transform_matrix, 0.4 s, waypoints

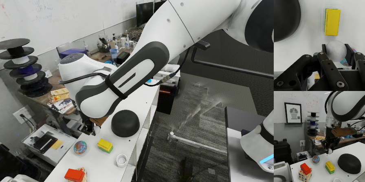R 667 248 129, -1 1 -100, -2 100 1, 37. Camera 356 477 633, 33 -70 -63, -90 -43 0
matrix: -1.000 -0.023 -0.008 0.667 -0.023 1.000 0.009 0.248 0.008 0.009 -1.000 0.129; gripper: 0.037

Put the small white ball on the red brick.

matrix: -1.000 0.001 -0.002 0.655 0.001 1.000 -0.005 0.367 0.002 -0.005 -1.000 0.130; gripper: 0.022
